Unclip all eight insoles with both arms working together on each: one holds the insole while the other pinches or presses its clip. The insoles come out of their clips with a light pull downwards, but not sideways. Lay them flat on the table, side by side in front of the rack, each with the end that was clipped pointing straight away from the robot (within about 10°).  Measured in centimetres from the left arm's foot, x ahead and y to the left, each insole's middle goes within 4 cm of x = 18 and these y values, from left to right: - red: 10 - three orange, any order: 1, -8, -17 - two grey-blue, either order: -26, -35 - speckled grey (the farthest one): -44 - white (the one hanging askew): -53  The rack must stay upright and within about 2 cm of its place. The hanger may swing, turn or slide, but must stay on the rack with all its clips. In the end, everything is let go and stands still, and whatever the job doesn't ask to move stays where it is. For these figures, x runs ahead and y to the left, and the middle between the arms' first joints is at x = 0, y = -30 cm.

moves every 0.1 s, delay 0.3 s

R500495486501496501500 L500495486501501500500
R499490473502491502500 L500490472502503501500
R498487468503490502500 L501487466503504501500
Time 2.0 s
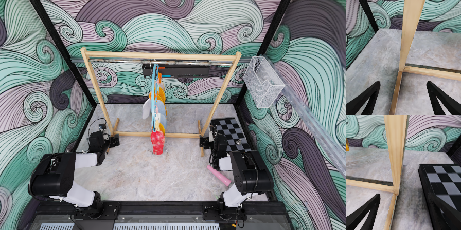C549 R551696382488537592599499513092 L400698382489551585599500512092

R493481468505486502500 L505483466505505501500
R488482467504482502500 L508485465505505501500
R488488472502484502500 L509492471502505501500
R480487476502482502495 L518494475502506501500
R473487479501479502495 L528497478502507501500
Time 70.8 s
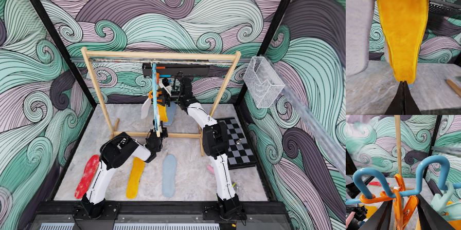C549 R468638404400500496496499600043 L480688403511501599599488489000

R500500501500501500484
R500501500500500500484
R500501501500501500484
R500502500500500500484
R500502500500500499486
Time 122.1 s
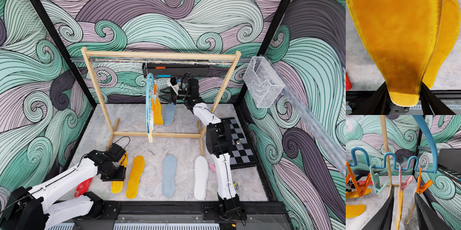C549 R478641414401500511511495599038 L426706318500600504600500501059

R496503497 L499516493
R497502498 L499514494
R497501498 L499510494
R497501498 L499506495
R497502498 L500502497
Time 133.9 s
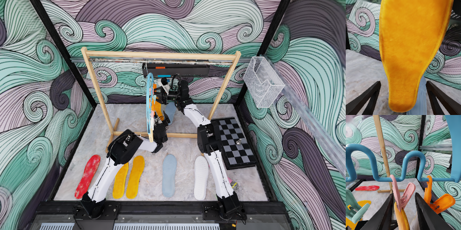C549 R464644417400494507507501600041 L471685417473496596594475525090

R498492493501497501500 L499508495496497504500
R498493494 L500507496497498503500
R499494495 L501507496497498503500
R498496495 L501507496497498503500
R498497495 L501507496497498503500
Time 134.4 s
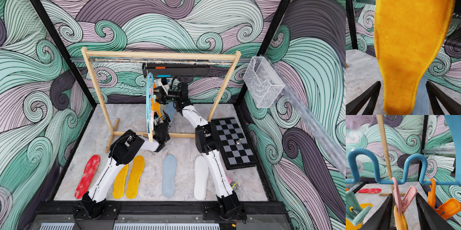C549 R463642417401488503503502600042 L471685417467496594592475531090

R498497496 L501506496497498503500
R498498496 L502507496497499503500
R498498496 L502506497497499503500
R498498496 L502505497498499503500
R498498496 L502505497498499503500
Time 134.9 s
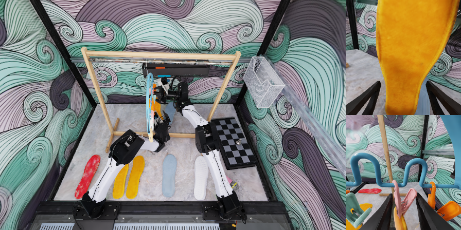C549 R463642417401488503503501600042 L470686416466497594592476532090

R498498496 L502504497
R498498496 L502503497
R498498496 L502502498
R498498496 L502502498
R498498497 L502502498
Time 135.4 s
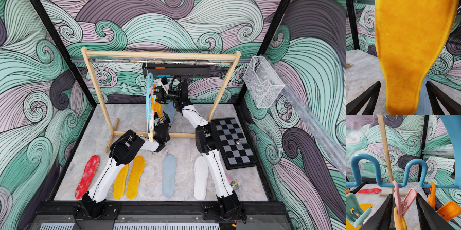C549 R463642417401488503503501600042 L470686416466497594592478533090

R499499498 L502502497
L502502497
L502502498
L501502498
L501502498
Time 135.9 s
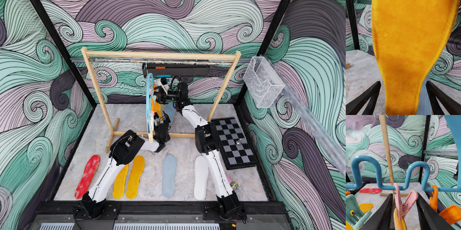C549 R462642416401488502501501600042 L470686416466497594592478533090

L501502499
L501502499
L501502499
L501502498
L501502498
L501502499
L501502499
L501502499
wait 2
L501501499499500500495
L500501499499500500495
L500500500500500500492
L500500500500500499492
L500499500500500499492
L499499500500500499492
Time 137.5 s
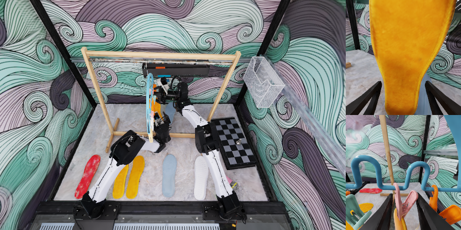C549 R462642416401488501501501600042 L471687416465498594592480533085

L499499500500500499492
L499499500500500499492
L500499500501500499492
L500499500501500499492
L499498500501500499492
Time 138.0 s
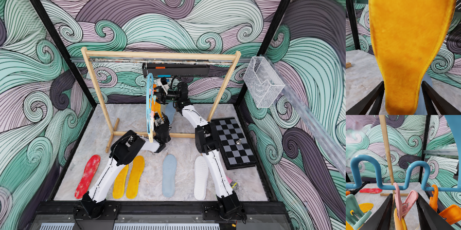C549 R462642416401488502501501600042 L471687416465498594592480534070

L499498500501500499492
L500498500501500499492
L499498500501500499495
L499498500501500499495
L500498500501500499506
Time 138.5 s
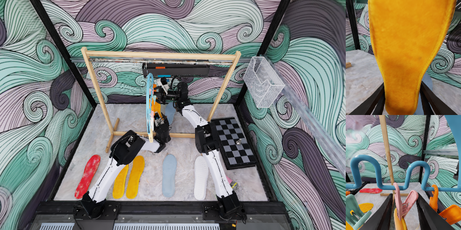C549 R462642416401488502501501600042 L471688416465498594592480534061

L499498500
R500498500500500500492 L499498500
R500498500500500500492 L499498500
R500499499500500500484 L499498500
R500498499501500501484 L500498500
R500498499501500501484 L500498500
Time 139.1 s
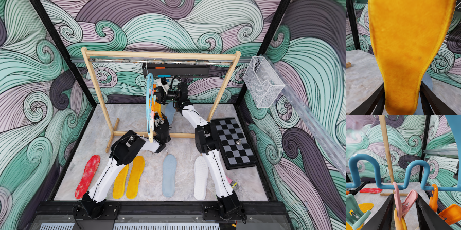C549 R462642416401489502501502600038 L471688416465498594592480534061

R502497500501501501486 L500498500
R502497501502501501488 L500498500
R502497501502501501489 L500497500
R502497502501501500492 L500497500
R502497501 L500497500
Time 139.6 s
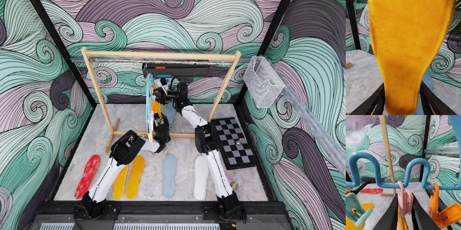C549 R462642415401489501501503600020 L471688416465498594592480534061

R502497502 L500497500
R502497502 L500497500
R502496501 L500497500
R502496501 L500497500
R502496501 L500497500
R502497502 L500498500
R502497502
R502497502
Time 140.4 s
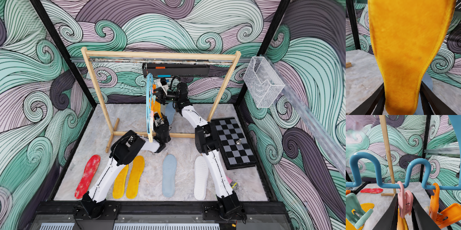C549 R462642415401489501501503600020 L471688416465498594592480534061

R502497502
R502497502
R502497502
R502497502
R501497501
R500497501
R500497500
R500497500
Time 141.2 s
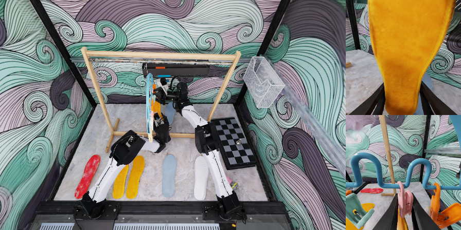C549 R462642415401489501501503600020 L471688416465498594592480534061

R501498500
R501498500
R501498501
hold
R500498500
R500498500
R500498500 L500506499
L500513498
L492512498498500500500
L484511498496501500500
L473503497492501499500
R502498501 L465489498490502498500
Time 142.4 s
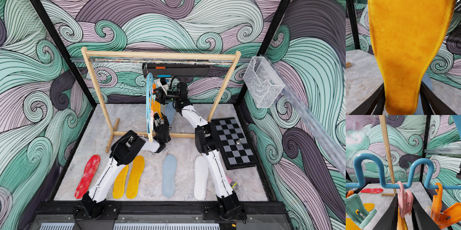C549 R461642415401489501501503600020 L471688415465497594592479533061

R502498501 L468475501492502497500
R502498501 L470472494492503496500
R501498501 L473485484488504497500
R501498500 L480501483487504500500
R500495499502500501514 L483505477486504500500
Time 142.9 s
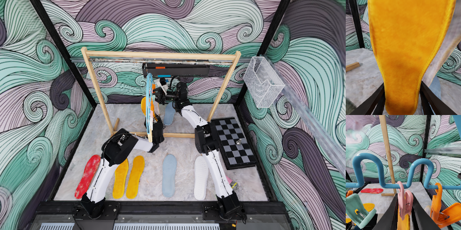C549 R461642415401489501501503600020 L459683414465505594591478535061

R501491498502500501513 L484507470485504500500
R501489498502500501509 L482509464484503501500
R501485496503500502507 L484505461486503499500
R502482495503500502507 L487506458486503499500
R502478494504500502500 L486510454485503500500
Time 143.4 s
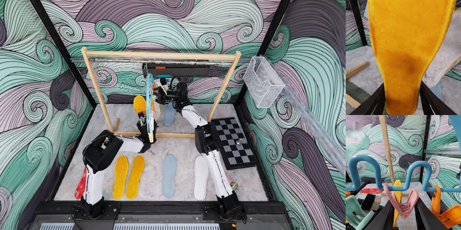C549 R462642415401489501501503600033 L452682405470518594592481533061

R502480495503500502500 L491511465487502501500
R502483496503500501500 L490512464487502501500
R501486496 L487514461486502501500
R501486496502500501500 L483515452484502501500
R501487497 L487510464487501501500
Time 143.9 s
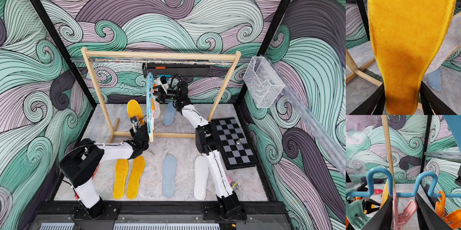C549 R462638414401488501501500600039 L447680391473529592593481533061

R505488497 L486512464486502501500
R509490498 L483519461483502502500
R512490498 L479522454481503502500
R516493497 L477521452480503502500
R517495496 L474523451478503502500
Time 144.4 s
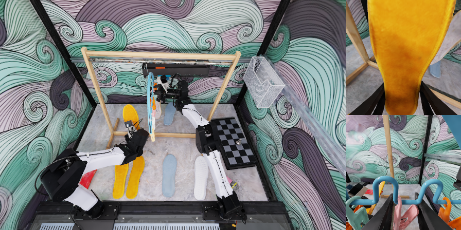C549 R462636414401487501501498600039 L443681379477540588593483533061

R516496494 L474526452477503502500
R517498494 L472528452476503502500
R518500495 L470530451475504502500
R518501495498498499500 L468530453475503503500
R515504498498501498500 L468529452475503503500
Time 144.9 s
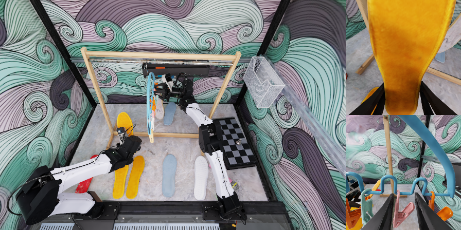C549 R469634414401487503503496600039 L437683364483556581594485531061

R510505499498503498500 L469529451474504503500
R506505500499504497500 L470529451474504502500
R503508503499506497500 L469528449474505502500
R503512507498509497500 L470528447474506503500
R503514510498510497500 L472527447474507503500
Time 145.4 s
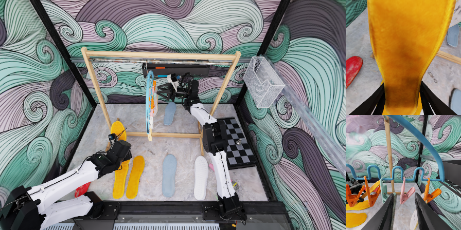C549 R476634414401488505505496600039 L427689350487573567595489530061

R503515511498511496500 L472527447473507502500
R503514512498511496500 L472527446473508502500
R503514511498510496500 L474526446473508501500
R504513510498510496500 L477526444473509501500
R504514510498511496500 L478525443473510500500
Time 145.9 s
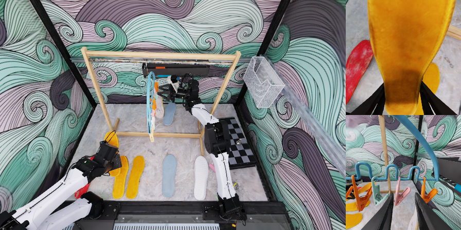C549 R477636416401491514514495599039 L417695337491586550595493530061

R504514509497511496500 L479523444474510499500
R504514510498511496500 L483528449476510499500
R503514510498511496500 L490531456479510498500
R502513508498509496500 L496529464483509498500
R500513507498508497500 L499526474488507498500
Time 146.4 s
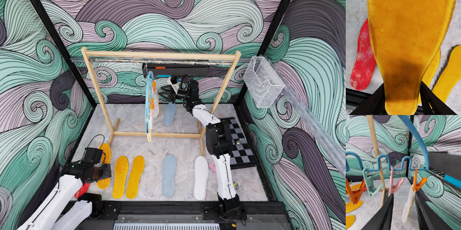C549 R478639419404495526526495596039 L406701323493595529596499529061

R498510505499506497500 L502523482491506498500
R497509504499505498500 L502522487493504499500
R496508503498504498500 L502519490495503499500
R495507501498503499500 L501516491496501499500
R492507500 L501510494496501499500
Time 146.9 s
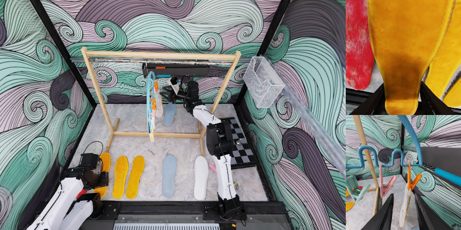C549 R480642423407499537537493593039 L403711315495598517597501523061

R489506500 L501507496496501499500
R487506500 L500504498495501499500
R486505501 L500503499496501499500
R488505502 L500502498496501499500
R490508503 L501500498497500499500
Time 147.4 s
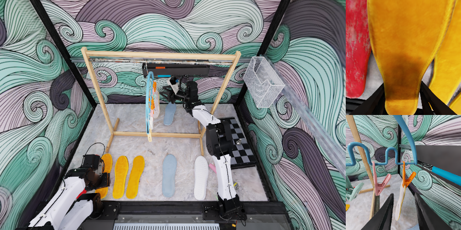C549 R480643424409500541541493591039 L404715316495598517598501521061

R492514503 L501499496497500499500
R493516503497499498500 L501499495497500499500
R493517503497499498500 L501498494497500499500
R493516503497499499500 L501498494496500499500
R493516503497499499500 L501498494496500499500
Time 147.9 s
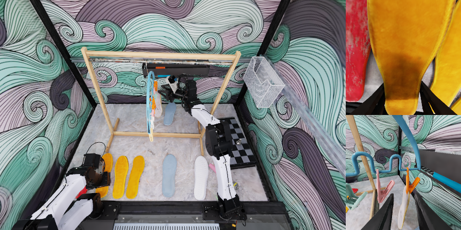C549 R478640424409499541541492591039 L403716317495599516598501521061

R493516503497499499500 L501498494496500499500
R493516503497499499500 L501499493496500499500
R493516503497499499500 L501499493496500499500
R493515503497499500500 L501499493497500499500
R493515503497499500500 L501500493496500499500
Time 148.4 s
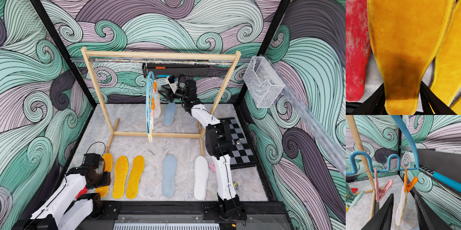C549 R478640424409499541541492591039 L403715317495599516598501521061

R493515503497499500500 L500500493496500500500
R493515502 L500500493496500500500
R493515502 L500499493497500500500
R493515502497499500500 L501499493497500499500
R493515502497499500500 L501499493497500499500
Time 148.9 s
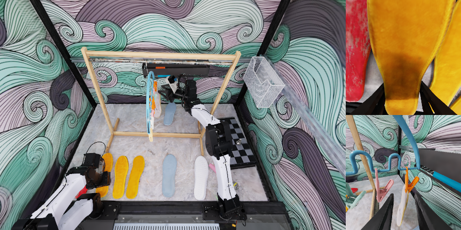C549 R478640424409499541541492591039 L404715317495599516598501521061

R493515502497499500500 L501499493497500499500
R493515502 L500499493497500500500
R495514503 L500499493497500500500
R498509503 L500500493496500500500
R500502502 L501500493496500499500
R501497500 L501499493497500499500
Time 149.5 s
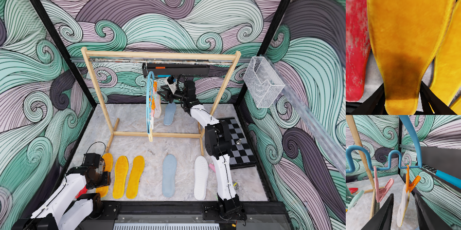C549 R477643424409500540540493591039 L404715317496599516598501521061

R501496500 L500499493
R501496500 L500499493
R501496500 L500499494497500500514
R501496500 L501498494498500500514
R501496500 L500486501505501500509
R501496500 L500474508513501501500
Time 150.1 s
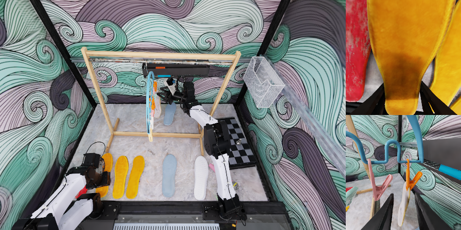C549 R476645425408501540540494591039 L403715317496599516598501521063

R501496500 L501465515518501501500
R501496500 L502464516519501501500
R501497500 L511475519516503500500
R501497500 L519485523514506500500
R501498500 L519491523512505500500
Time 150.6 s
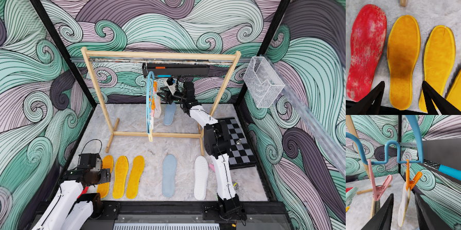C549 R476645425408501540540494591039 L403707323494594535598498521074

L517491530514503500505
L517493533515502500505
L516496533515502500500
L517495535516503500500
L518492538518503500500
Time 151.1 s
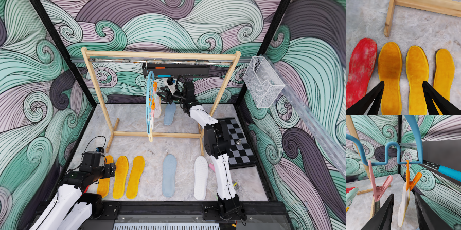C549 R476644425408501540540494591039 L411699332501585553599493509077

L519491537518503501500
L520490538519504500500
L520488541521504500500
L519487539521504500500
L521486540522505500506
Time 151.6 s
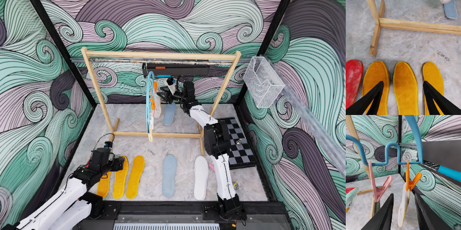C549 R476644425408501540540494591039 L421698344507575566600492498078

L522483541523506500506
L521481539522505500500
L523478540524506499500
L524477541525507499500
L523477538524506499500
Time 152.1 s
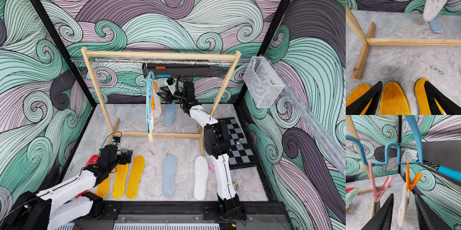C549 R476644425408501540540494591039 L429698357513562578599492489083

L525474538524507499505
L529468541526509498505
L528467540525508497500
L529468540526509497500
L530468539525510497500
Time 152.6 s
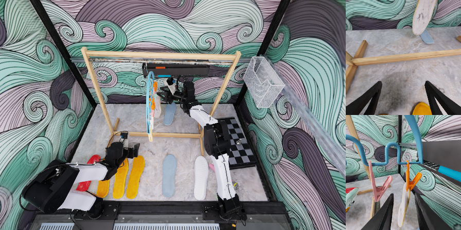C549 R476644425408501540540494591039 L438697372520544588598496479088

L528472535523509498500
L528472534522509498500
L527475534521508498500
L524480530517507499500
R500498502 L522484531515506499500
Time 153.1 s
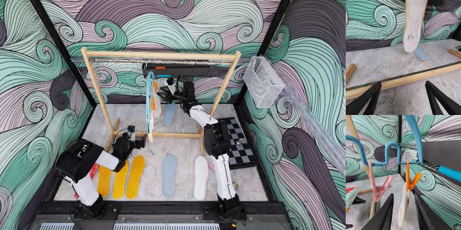C549 R476644425408501540540494591039 L447692386528524593596499471088

R501498505501501499500 L521486532513505499500
R501499505 L518491527510504500500
R500505507499502499500 L518496528508503500500
R500512508497502498500 L516498528506502500500
R500514509496502498500 L515500527504502500500
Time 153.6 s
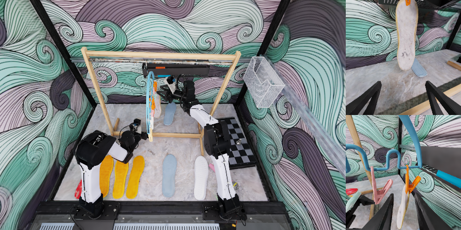C549 R476641425408499540540492591039 L456687400535505594594503465088

R500516511496503498500 L513503523503502500500
R500520511496503498500 L511507519
R500523511495503498500 L510511517500501501500
R500523511495502498500 L509512514
R500521510496502498500 L508512511
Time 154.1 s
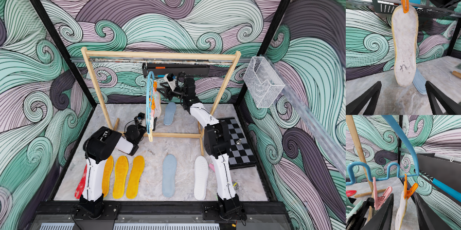C549 R476637426409497541541490591039 L462683412536495593593503464088

R500520509496502498500 L506511510498501502500
R500520508496502498500 L505511508
R499520509496502498500 L504516505497501503500
R497520510496502498500 L503519502495501503500
R496520511496502498500 L503522501494501504500
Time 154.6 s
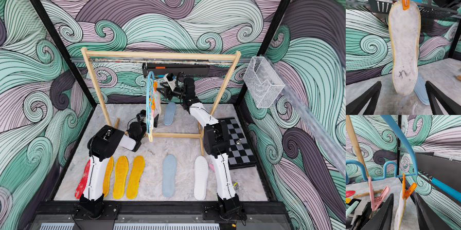C549 R476638427409497542542491590039 L464683417536493593593503464088

R497522510495502498500 L503519500495501503500
R498522508495502498500 L503516500496501503500
R499522507495502498500 L503513500497501503500
R500521507496502498500 L502512500497501502500
R500521507496502498500 L502511500498501502500
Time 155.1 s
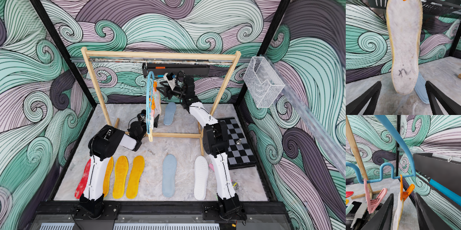C549 R476637428409497542542490590039 L465685418536496593593503464088

R500521507496501498500 L502511500498501502500
R499522506495501498500 L503510500498501502500
R499521506495501498500 L503511500498501502500
R499521506496501498500 L503511500498501502500
R499521506496501498500 L502511500498501502500
R499521506496501498500 L502510500498501502500
R499521506496501498500 L502510500498501502500
R499521506496501498500 L503510500498501502500
R499521506496501498500 L503511500498501502500
R499519506496501498500 L503511500498501502500
R500513504497501498500 L502511500498501502500
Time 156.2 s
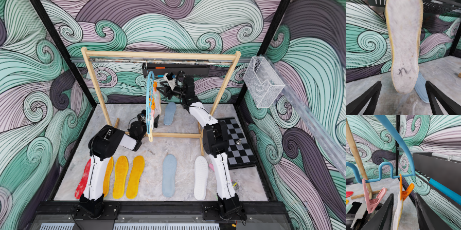C549 R476638429410498543543491590039 L465685418536497593593504464088

R500505502 L502510500498501502500
L502511500498501502500
R501497500 L503511500498501502500
R501497500 L503510500498501502500
R501497500 L503510500498501502500
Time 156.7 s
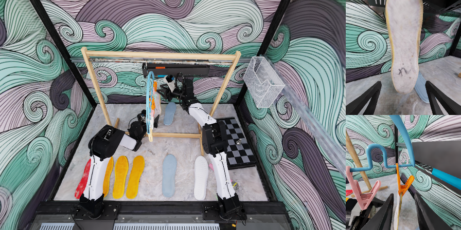C549 R476644430410501543543495590039 L465685418536497593593504464088

R500497499 L502510500498501502500
R500497499 L502510500
R500497499 L502510500
R500497500 L503510500498501502500
R500497500 L503510500498501502500
R500497500 L502510500
R500497500 L502508500
R501497500 L502507500
R500497499 L502507500
R500498499 L502507500
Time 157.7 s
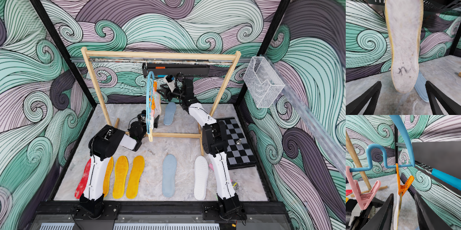C549 R476643430410501544543494590039 L465686418536498593593504464088

L502507500
L501506500
L501504500
hold
hold
hold
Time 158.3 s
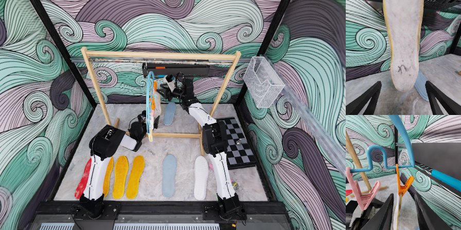C549 R476643430410501544544494590039 L465688418536499593593504464088

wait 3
R497498501
R495498503501501500500
R491498505 L503497506
R487500506 L506494511
R485507507 L508493516
R486514507 L508496516
R489517507497500498500 L507502514
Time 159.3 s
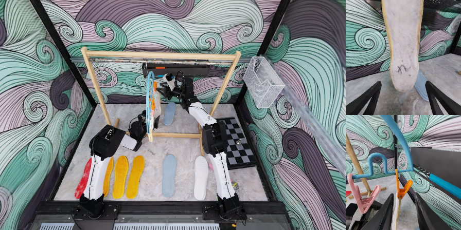C549 R475640431411500545545492589039 L465687419536499593593505464088

R491516506497500499500 L505506512
R492513505 L504506509
R492511505 L504504508
R492510504 L504502508
R492511504 L504501508
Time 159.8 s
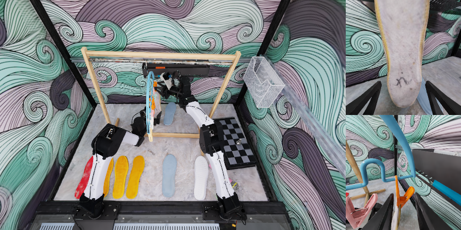C549 R471640432411499545545491589039 L468685426536498593593505464088

R492511504 L504502508
R493512503 L502502505
R494512503497499499500 L501503503
R495512502497499499500 L500502500
R495512502 L501501500
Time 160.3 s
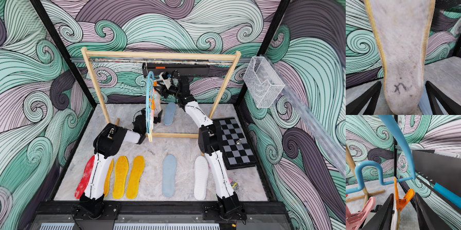C549 R470640433411499545545490589039 L469685429536498593593505464088

R496512502 L500500500
R496512502
R496512501
R496512501
R496512501
